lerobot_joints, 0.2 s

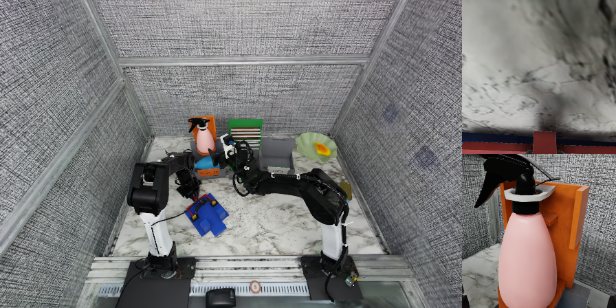R joints 48 114 73 42 13 0, 420 112 253, 82 58 2, 58 -82 3, 92. L joints -6 110 71 -61 12 -48, 290 240 31, -20 -18 -96, 68 -73 -1, 14. Camera -156 56 856, 66 1 -75, -1 -100 -2
{"right_j1.pos": 48.2, "right_j2.pos": 114.4, "right_j3.pos": 73.0, "right_j4.pos": 41.6, "right_j5.pos": 12.5, "right_j6.pos": 0.1, "right_grip.pos": 99, "left_j1.pos": -6.3, "left_j2.pos": 110.1, "left_j3.pos": 70.7, "left_j4.pos": -60.8, "left_j5.pos": 12.2, "left_j6.pos": -48.4, "left_grip.pos": 15}

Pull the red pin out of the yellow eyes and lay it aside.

{"right_j1.pos": 48.2, "right_j2.pos": 114.4, "right_j3.pos": 73.0, "right_j4.pos": 41.6, "right_j5.pos": 12.5, "right_j6.pos": 0.1, "right_grip.pos": 100, "left_j1.pos": -5.3, "left_j2.pos": 111.2, "left_j3.pos": 72.0, "left_j4.pos": -60.9, "left_j5.pos": 12.2, "left_j6.pos": -47.1, "left_grip.pos": 0}
